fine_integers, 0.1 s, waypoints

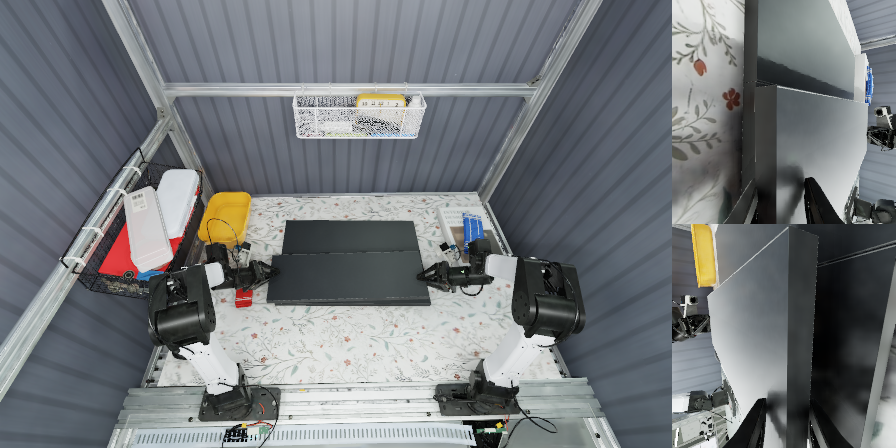R 325 -221 61, 23 81 -54, 0 -55 -84, 28. L 355 258 51, 40 -73 -55, 2 -59 81, 32. Camera -113 67 887, 63 -2 -78, -2 -100 1
32545,-22108,6084,-21415,1335,-2435,2792,35475,25753,5130,21723,2556,4384,3180

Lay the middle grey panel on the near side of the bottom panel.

32100,-22251,5649,-21703,1313,-2255,2318,35675,25533,5454,21489,2367,4429,2682
